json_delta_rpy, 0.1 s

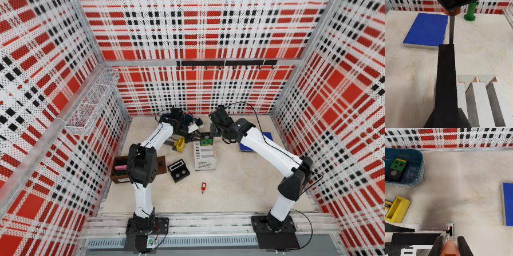R 391 -49 275, 72 7 -69, 6 -100 -5, 14. L 392 33 197, 2 -87 -49, -100 -4 2, 15. Camera -138 87 896, 65 -1 -76, -1 -100 0

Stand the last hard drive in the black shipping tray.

{"right": {"position": {"x": 1.1, "y": 0.6, "z": 3.6}, "rotation": {"roll": 0.3, "pitch": -0.5, "yaw": 0.1}, "grip": 0.00}, "left": {"position": {"x": 0.8, "y": 1.7, "z": 6.1}, "rotation": {"roll": -0.2, "pitch": -0.5, "yaw": 0.0}, "grip": 0.00}}
